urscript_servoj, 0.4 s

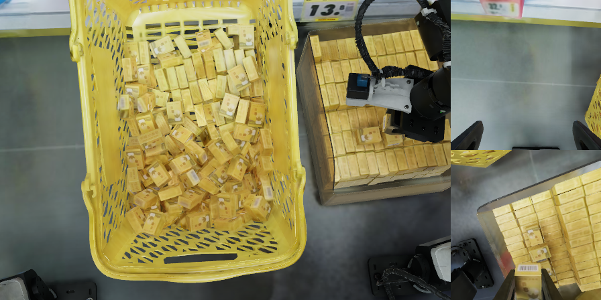R joints 12 82 87 -90 -13 -62, 228 -264 217, 3 23 -97, 96 -27 -3, 26. L joints 12 77 97 -84 5 10, 276 395 294, 45 0 -89, 2 -100 0, 94. Camera -19 18 985, 28 -2 -96, -8 -100 0
servoj([0.2117, 1.4294, 1.5102, -1.5718, -0.2211, -1.0758]) # right
rq_move(184) # right
servoj([0.2135, 1.3475, 1.6965, -1.4603, 0.0909, 0.1776]) # left
rq_move(0) # left

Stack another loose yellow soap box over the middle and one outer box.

servoj([0.2073, 1.5727, 1.4203, -1.4945, -0.2126, -1.2394]) # right
rq_move(193) # right
